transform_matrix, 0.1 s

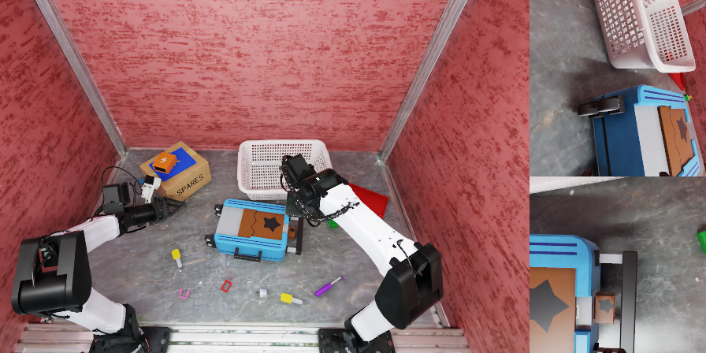R 314 -160 194, 38 -2 -92, -11 -99 -2, 0. L 359 222 137, 50 -78 -38, -22 -53 82, 33. Camera -135 -45 882, 64 -1 -77, 1 -100 1
right matrix: 0.917 -0.106 0.384 0.314 -0.107 -0.994 -0.020 -0.160 0.384 -0.023 -0.923 0.194; gripper: 0.000
left matrix: 0.837 -0.218 0.502 0.359 0.328 -0.535 -0.779 0.222 0.438 0.816 -0.376 0.137; gripper: 0.033

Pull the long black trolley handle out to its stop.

right matrix: 0.975 -0.115 0.192 0.286 -0.113 -0.993 -0.021 -0.145 0.193 -0.001 -0.981 0.191
left matrix: 0.905 -0.180 0.384 0.349 0.297 -0.378 -0.877 0.209 0.303 0.908 -0.289 0.142; gripper: 0.032
